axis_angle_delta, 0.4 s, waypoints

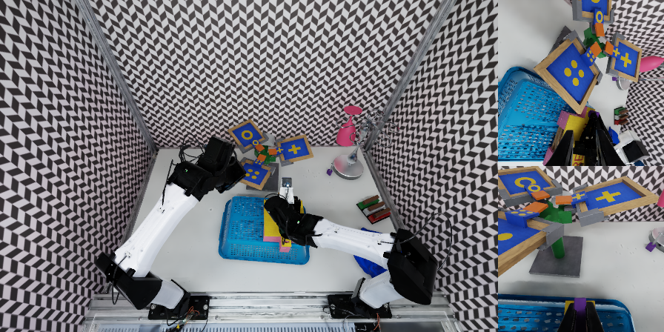R 338 -65 182, 91 -6 -41, -5 -100 4, 9. L 330 95 321, 58 -37 -73, 29 -74 61, 24. Camera -107 58 905, 63 1 -78, -1 -100 -1

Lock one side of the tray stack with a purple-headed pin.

right position: -0.3 -0.1 -0.1; rotation: 0.30 0.32 -0.90 4.0; gripper: 0.0
left position: 0.0 0.0 0.1; rotation: 0.99 -0.12 0.01 0.8; gripper: 2.4
